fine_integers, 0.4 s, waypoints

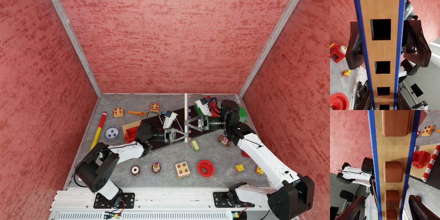R 260 -54 321, 10 98 -17, 54 -20 -82, 65. L 219 -45 284, -11 -98 18, -54 22 81, 31. Camera -119 58 886, 63 -1 -78, -1 -100 1
25979,-5396,32052,-17209,-4290,-5092,6535,21931,-4517,28437,13084,-4885,4057,3130

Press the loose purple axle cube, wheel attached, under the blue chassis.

26497,-5442,31710,-17341,-4124,-5229,6496,21934,-4510,28434,13093,-4883,4053,0
